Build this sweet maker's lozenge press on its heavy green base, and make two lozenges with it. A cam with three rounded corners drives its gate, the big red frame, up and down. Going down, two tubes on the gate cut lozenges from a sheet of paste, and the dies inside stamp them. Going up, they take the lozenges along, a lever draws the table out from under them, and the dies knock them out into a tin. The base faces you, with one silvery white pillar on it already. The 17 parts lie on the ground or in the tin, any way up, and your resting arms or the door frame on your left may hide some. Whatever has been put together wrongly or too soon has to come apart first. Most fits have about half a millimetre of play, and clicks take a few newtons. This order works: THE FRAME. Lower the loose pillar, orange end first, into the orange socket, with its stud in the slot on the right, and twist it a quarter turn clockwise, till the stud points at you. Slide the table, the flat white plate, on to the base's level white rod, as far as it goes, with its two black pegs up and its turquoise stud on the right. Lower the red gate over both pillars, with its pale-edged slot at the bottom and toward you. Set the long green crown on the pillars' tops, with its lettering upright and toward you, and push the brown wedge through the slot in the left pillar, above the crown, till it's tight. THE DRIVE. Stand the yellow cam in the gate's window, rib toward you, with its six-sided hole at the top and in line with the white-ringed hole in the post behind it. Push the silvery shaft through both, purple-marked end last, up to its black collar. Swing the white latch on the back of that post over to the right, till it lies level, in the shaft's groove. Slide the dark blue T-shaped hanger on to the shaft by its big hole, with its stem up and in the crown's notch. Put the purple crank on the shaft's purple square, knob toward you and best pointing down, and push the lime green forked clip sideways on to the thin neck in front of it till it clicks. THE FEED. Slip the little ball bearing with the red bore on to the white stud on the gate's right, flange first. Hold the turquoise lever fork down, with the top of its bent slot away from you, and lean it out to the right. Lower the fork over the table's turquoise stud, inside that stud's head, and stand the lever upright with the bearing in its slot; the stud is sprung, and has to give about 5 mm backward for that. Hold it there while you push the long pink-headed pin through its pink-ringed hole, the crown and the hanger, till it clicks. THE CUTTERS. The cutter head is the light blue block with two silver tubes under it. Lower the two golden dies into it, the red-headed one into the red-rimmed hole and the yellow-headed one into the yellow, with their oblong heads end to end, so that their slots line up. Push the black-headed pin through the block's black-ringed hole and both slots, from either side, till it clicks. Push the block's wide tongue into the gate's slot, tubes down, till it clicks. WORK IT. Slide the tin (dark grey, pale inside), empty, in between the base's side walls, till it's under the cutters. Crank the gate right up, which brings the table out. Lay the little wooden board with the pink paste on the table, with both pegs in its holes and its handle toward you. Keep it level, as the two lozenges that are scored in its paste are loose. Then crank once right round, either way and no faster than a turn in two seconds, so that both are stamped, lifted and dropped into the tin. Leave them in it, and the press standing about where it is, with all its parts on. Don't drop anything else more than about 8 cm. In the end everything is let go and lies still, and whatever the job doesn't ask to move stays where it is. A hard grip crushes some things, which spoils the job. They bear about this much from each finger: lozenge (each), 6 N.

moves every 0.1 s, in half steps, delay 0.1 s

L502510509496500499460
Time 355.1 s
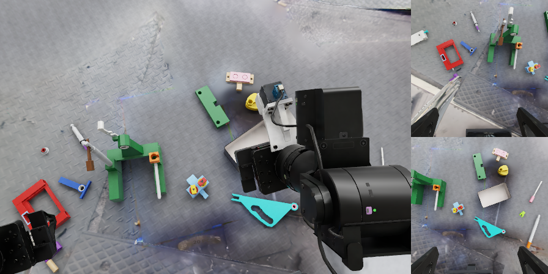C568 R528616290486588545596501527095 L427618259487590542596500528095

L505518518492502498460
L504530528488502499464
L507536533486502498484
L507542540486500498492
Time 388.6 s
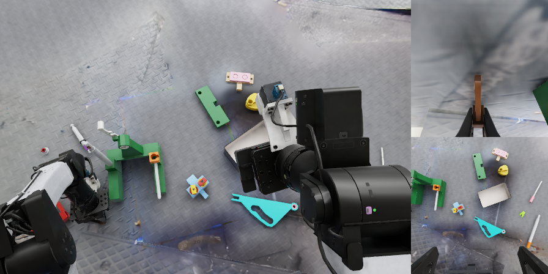C568 R528616290487588545596501527095 L425716269512591462596499530012

hold
hold
L500500500500500500524
L500500500500500500524
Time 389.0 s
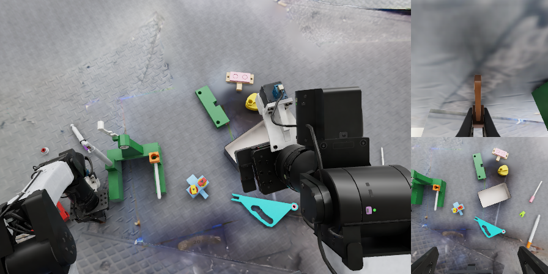C568 R528616290487588545596501527095 L425716269512592462596500529017

L500500500500500500514
hold
hold
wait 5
R521522500496502499460 L498486508
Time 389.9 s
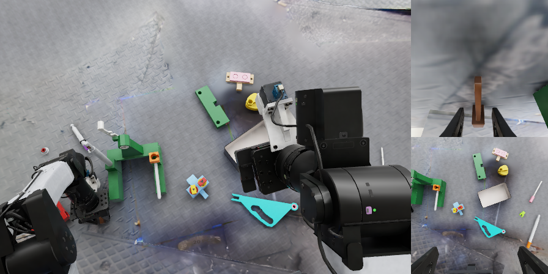C568 R528616290487588545596501527095 L425716269512591461596500529035

R540544497492506500460 L497474512
R553562496490506499468 L496462513
R555562497492504500488 L498456508
R552556500496502499494 L501450504
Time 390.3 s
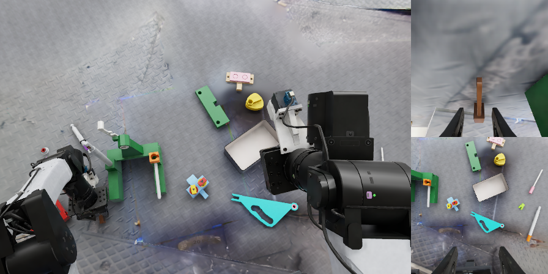C568 R535624289490591539598502522047 L423714272511592463596500529035

R551554502498500499500 L501446504
R551554502498500499500 L495428503501498498500
R551556502498500499500 L491410502507500498500
R551556502498500499500 L485394502513500498500
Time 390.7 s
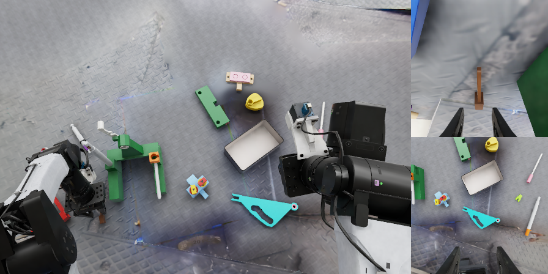C568 R544635288492594534599502517044 L423709274512592462596500529035

R553558505496500501500 L487382509519500499500
R553562505494500500500 L488382511521500498500
R552566507494500500500 L493386510520500495500
R553568503492500500500 L505392512521498493500
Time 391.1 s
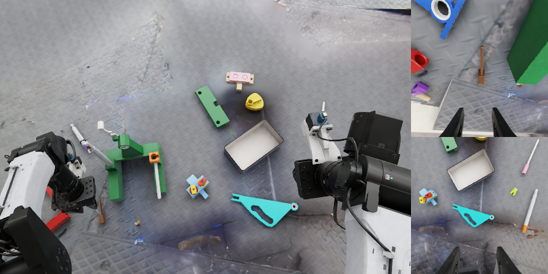C568 R554644287494595531599502512044 L421695276510595470596500529035

R555566503492500500500 L513394514523496494500
R557566504492502500500 L519394514523496494500
R558568502492502500500 L526394520524492495500
R558570500492502500500 L534396526526490495500
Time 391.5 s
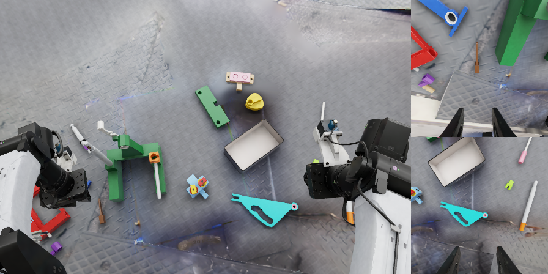C568 R563655287495597525600503508044 L422681279511597480595496530035

R559568498490502499500 L540400526525488493500
R561570497490504497500 L552404529525486493500
R562570495488504497500 L560408532526484491500
R562570493488504497500 L564412531526482491500
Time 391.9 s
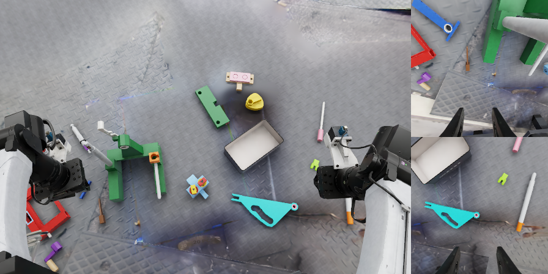C568 R574667287496598520600504503044 L427668285513599493593491534035

R562570493488504497500 L568414532524478488500
R562572493487504496500 L570418532524476488500
R561572490486504498500 L570420532523474486500
R563572491486504498500 L575424530521472485500
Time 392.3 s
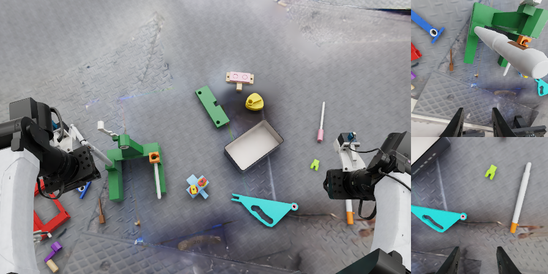C568 R582677286497599515600503500044 L436660289516599501590485540035

R567568492487506496500 L579426529521470483500
R570560497489506495500 L580428527520470483500
R571558499489506495500 L582432526518468480500
R571560499489506495500 L582434527518466480500
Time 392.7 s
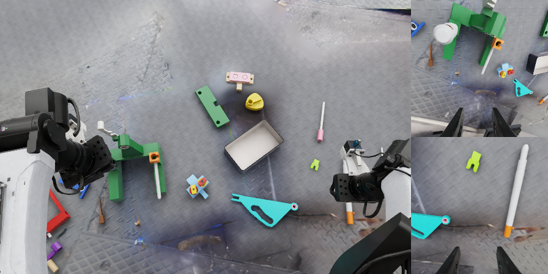C568 R592688285498600508600503495044 L448653293521597509584477549035

R568562494488506497500 L580438527518464480500
R567564492487506496500 L580440525517464478500
R563560491487504496500 L573444521514466479500
R557554491488504497500 L564452516512468479500
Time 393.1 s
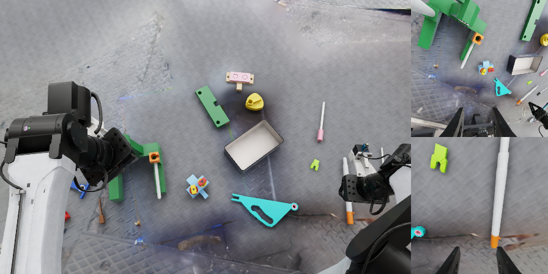C568 R602699285499600503600501490044 L461647295527595515574470560035

R544544492490502499500 L552460513511474482500
R527526491492502500500 L545466511509476484500
R513512491494500500500 L540470507508478486500
R503504490 L536472506508482486500
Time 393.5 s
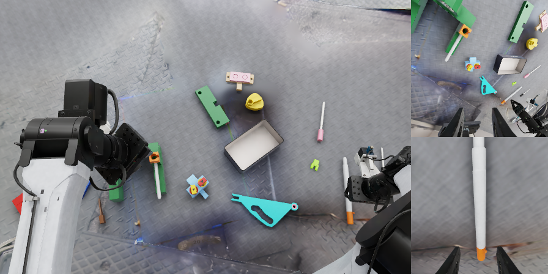C568 R609705285501600500599499488044 L469644296531593519564465569035

R500504492 L532472503508484488500
R500504492 L528472504510488488500
R500504492 L526472503509488490500
R498504491 L524474503509490490500
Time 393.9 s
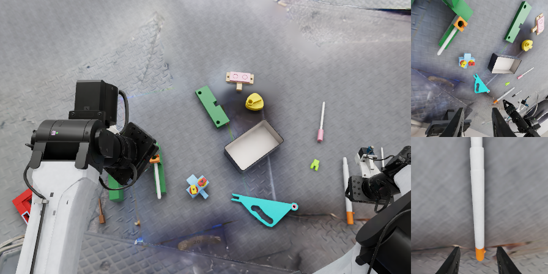C568 R609705285502600500599498488044 L473644296532592520557464574035

R496504491 L524474505509490490500
R494504492 L520474504509492490500
R495502495 L514476502510494493500
L510476503510498493500
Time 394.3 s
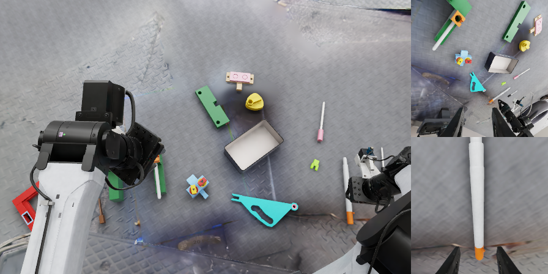C568 R609705284501600498599499488044 L476643296534592521553463576035

L508476502510500495500
L506476502512500495500
L505476504512500495500
L506478502509500496500
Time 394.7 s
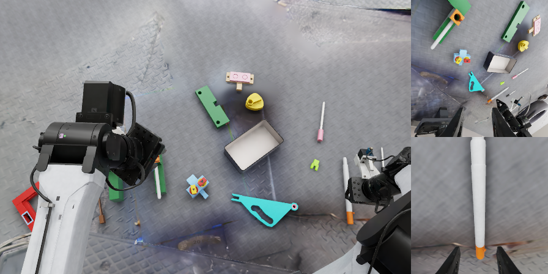C568 R609705284500600498599499489044 L477643296534591522552462577035

L503484503507500498500
L501496502
hold
hold
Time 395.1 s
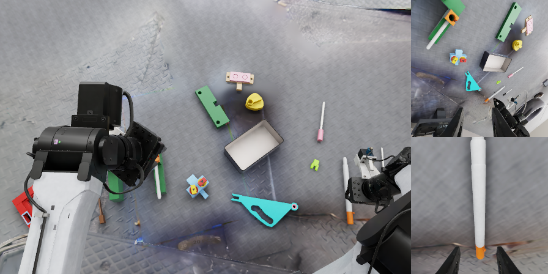C568 R609705284500600498599499489044 L477640297535590526551458575035

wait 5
R502512501501498498500
R502526499502498494500
R502538499500498492500
R499544496500496492500
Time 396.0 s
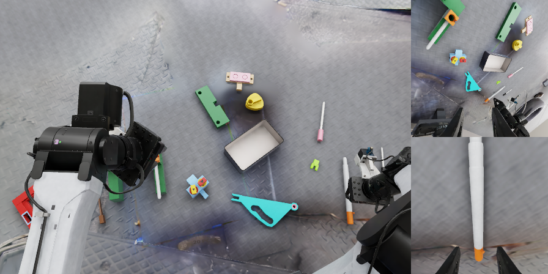C568 R610706285502600499599498489044 L477640297536590526551458575035

R497538495500496494500
R499532498
R500526500
R498526499
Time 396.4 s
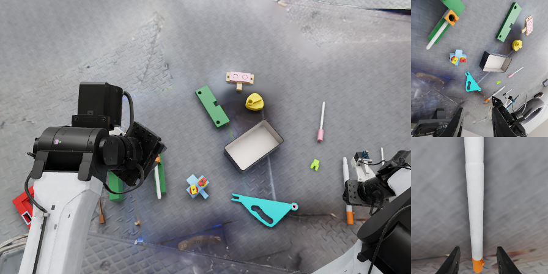C568 R610711284505600499599495490044 L477640297536590526551458575035

R495530496
R493530496
R493530494
R491524493
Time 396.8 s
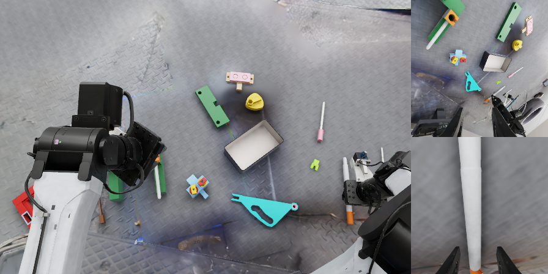C568 R611714284505600500599495490044 L477640297536590526551458575035

R491518493
R491512493
R491512493
R491512493
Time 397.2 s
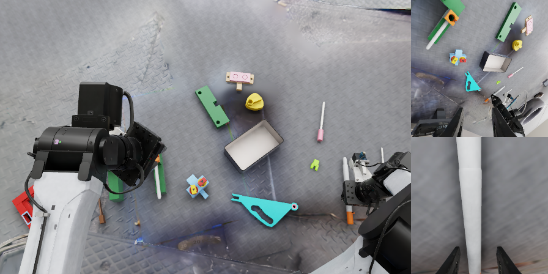C568 R611715284506600500599494490044 L477640297536590526551458575035

R491510493
R494506498
hold
hold
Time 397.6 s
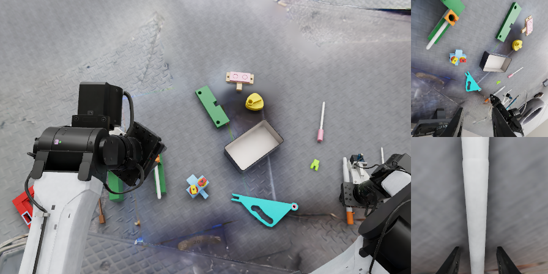C568 R610716283505600499599495490044 L477640297536590526551458575035

hold
R500500500500502500460
R500500500500502500460
R500500500500502500478
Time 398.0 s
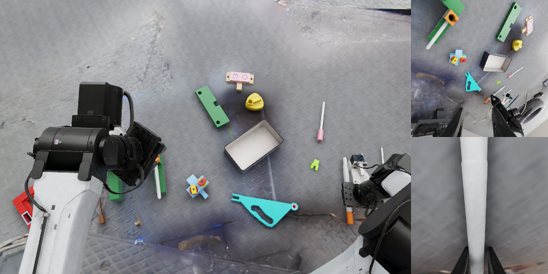C568 R610716283505600499599495490019 L477640297536590526551458575035

R500500500500500500486
R500500500500500500486
R500500500500500500486
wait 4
R500484500 L502498501500502500496
R500470500
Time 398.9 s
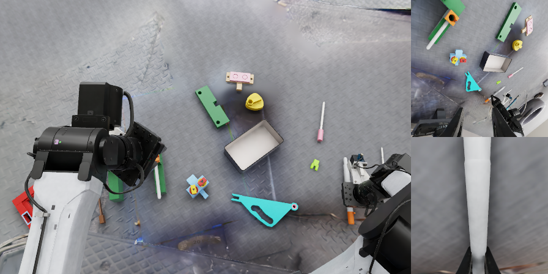C568 R610716283505600499599494490015 L477640297535590525551459575034

R498456499
R498440499 L501498502
R487422517504490501490 L501498502
R481406538512478501490 L501498502
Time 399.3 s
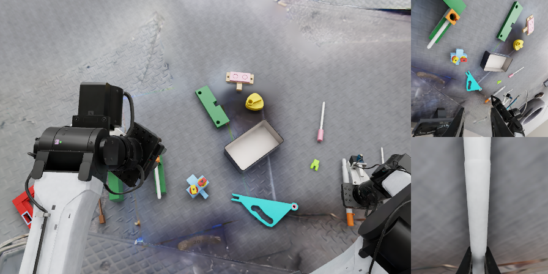C568 R608715282503600497599497490015 L477641296535590525551459575032

R479406550515474500490 L501496502
R462418566520468502490 L501498504
R448430573526466505490 L501498504
R446442566525468507490
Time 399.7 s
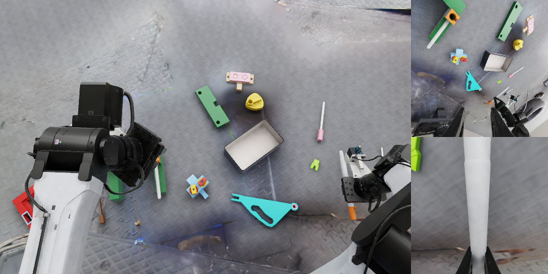C568 R605706287503600501600497501015 L477640296535590525552459575032

R438450565526468510490
R430454563526466510490
R433456560526468510490
R427454565528468510490
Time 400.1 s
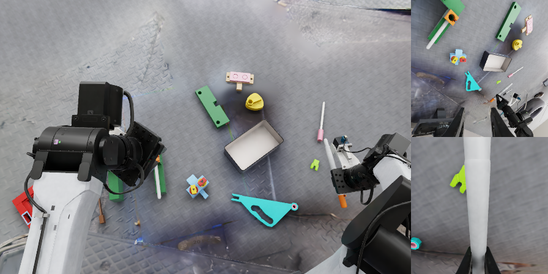C568 R595703295497600508599501516015 L477640297535590525552458575032

R429452567533468509490
R432454562531470509490
R426454562533468509490
R424452563535468510490
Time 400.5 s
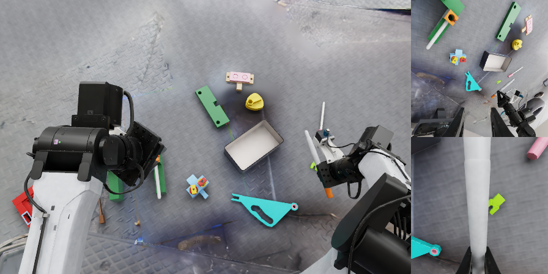C568 R585701301490598516595505531015 L477640297535590526552458575032

R427454558533470509490
R421452557534468512490
R418450556534466512490
R423450551532468511490
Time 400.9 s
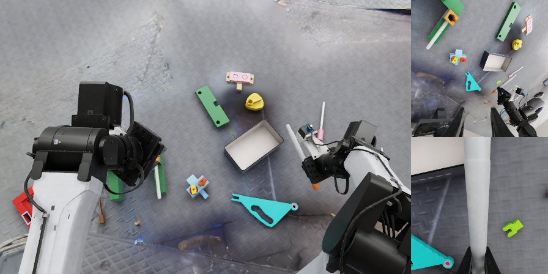C568 R573700306482596522589506544015 L477640297535590526552458575032

R415448549534468514490
R412448548535468516490
R418450541533470516490
R414448540533468516490
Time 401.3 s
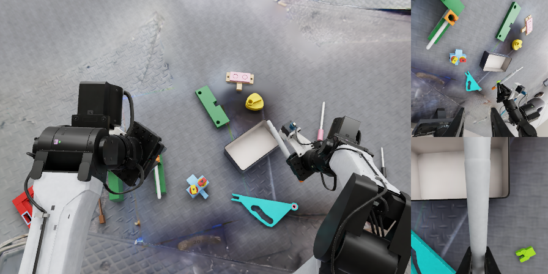C568 R561698310473592527582507557015 L477640297535590525552458575032

R410446537535466516490
R416446532533468516490
R411442529535466516490
R407440527534466518490
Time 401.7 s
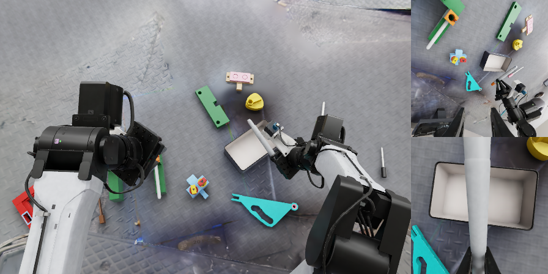C568 R549696313463588530572506569015 L477640297535590525552459575032

R414442523532468518490
R411442520534468520490
R406440515534466520490
R416442511532468519490
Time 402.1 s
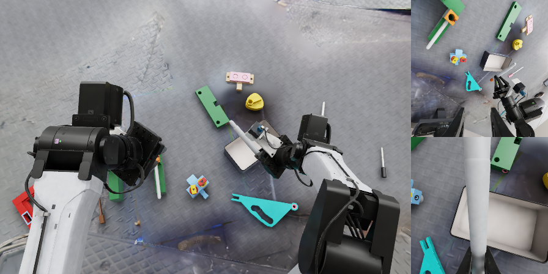C568 R537693313453583532561504579015 L477640297536590525552459575032

R410436510533466522490
R409436505535466523490
R416438501531468521490
R411436498531466523490
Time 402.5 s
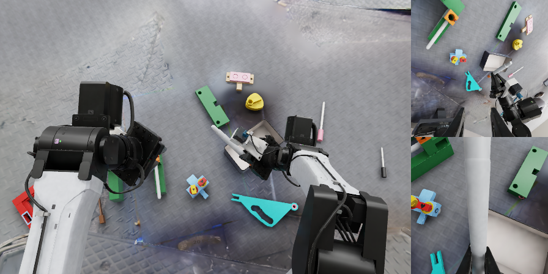C568 R525690312443576531549501587015 L477640297536590525552459575032

R410434495533464524490
R419436492531468523490
R417434485530468525490
R423434484530468525490
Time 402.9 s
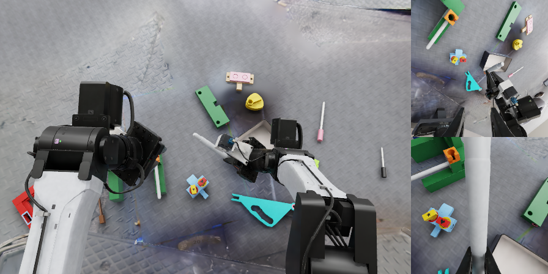C568 R514687309434570528536497593015 L477640297536590525552459575032

R425434485528468525490
R442440492525476522490
R450444492524480519490
R457446490522482519490
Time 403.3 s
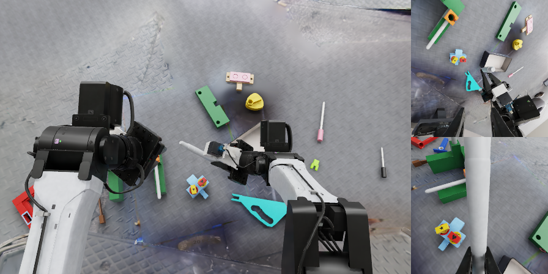C568 R506684306426563524525493597015 L477640297536590525552459575032

R457446490522480519490
R459446490520482518490
R465448492518484516490
R467450491518484516490
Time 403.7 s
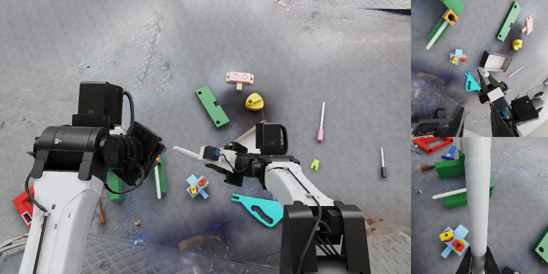C568 R501682304423560522520490598015 L477640297536590525552459575032

R469450493518484516490
R469454491516486515490
R469454491516486515490
R474456495515488515490
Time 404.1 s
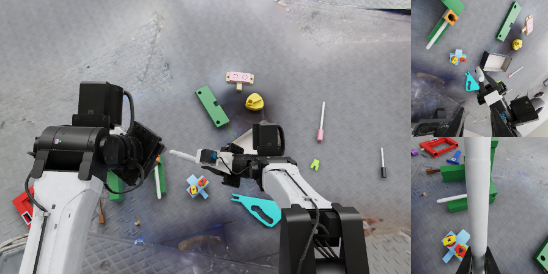C568 R499681303421558520516488598015 L477640297536590525552459575032

R479456500515490515490
R483458501513492512490
R483458501513492512490
R483460501511492512490
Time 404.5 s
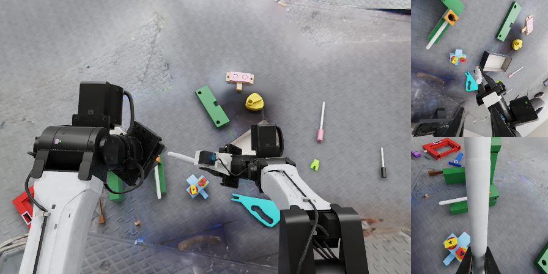C568 R498680302420556519515487598015 L477640297536590525552459575032

R483460501511492512490
R487464502512494510490
R491474502509496507490
R495486503505498504490
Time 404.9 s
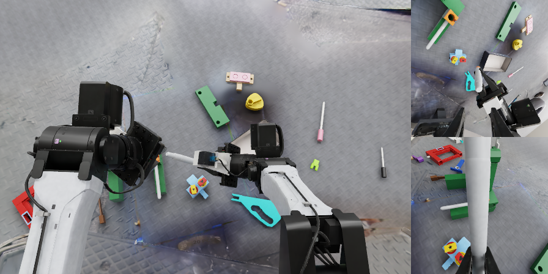C568 R496677302417553520513484598015 L477640297536590525552458575032

R498496501
hold
hold
hold
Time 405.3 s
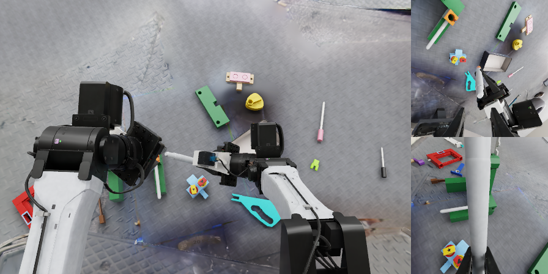C568 R496675303416551520512482598015 L477640297536590525552458575032

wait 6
L506510502
L513522506
L518532509501498502500
L517540507
L509534507
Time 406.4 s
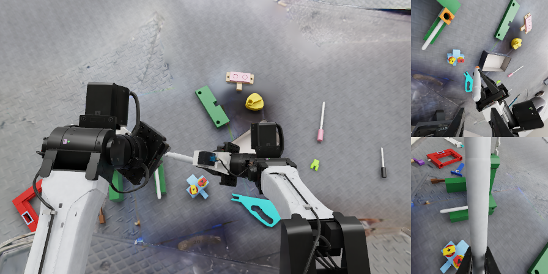C568 R496675303416551520512482598015 L480642298536590526553457573032

L502528509499494504500
L500526508499494504500
L501528504
L501532502
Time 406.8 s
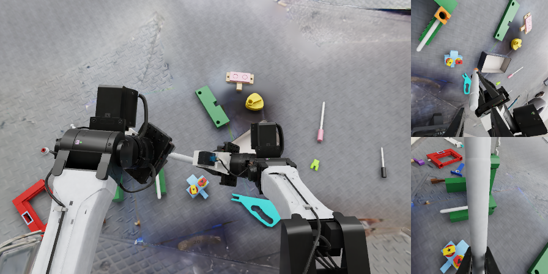C568 R496675303416551520512482598015 L482645299536589527553457573032

L499532502
L499532504
L498528501
L498522499
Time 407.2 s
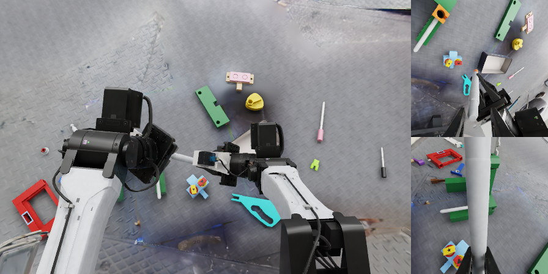C568 R496675303416551520512482598015 L483648300536589527553457573032

L497516497
L495514496
L493514496
L493516494
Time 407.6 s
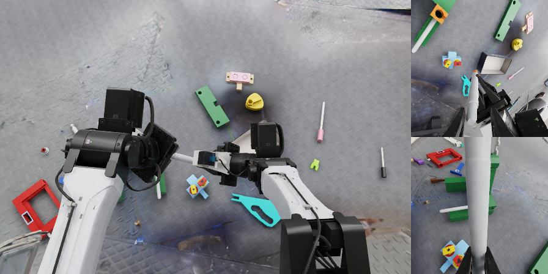C568 R496675303416551520512482598015 L483648300536589527553457573032

L495514495
L497508497
hold
hold
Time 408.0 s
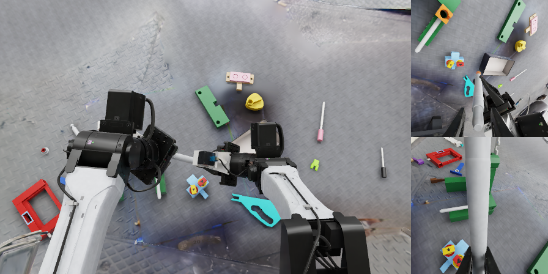C568 R496675303416551520512482598015 L482650299535590526552459575032

L500500500500500500468
L500500500500502500468
L500500500500502500489
L500500500500502500490
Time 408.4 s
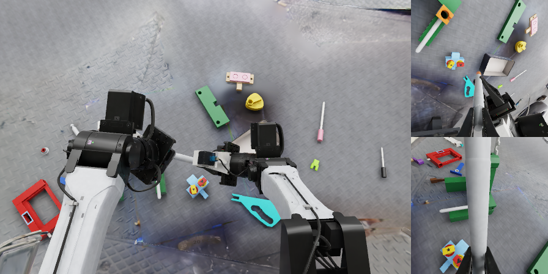C568 R496675303416551520512482598015 L482650299534590526552459575011

L500500500500500500489
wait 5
R500500500500500500514
R500500500500500500512
R500500500500500500510
hold
hold
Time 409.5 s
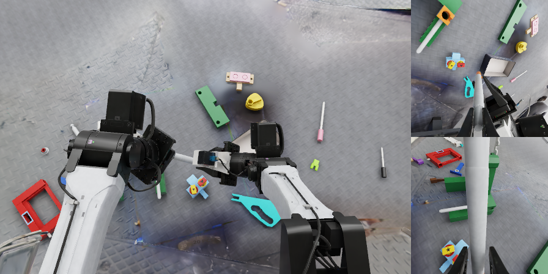C568 R496675303416551520512482598027 L482650300534591526552459575011

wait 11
R518490495
R534482491
R548472487
R554460484
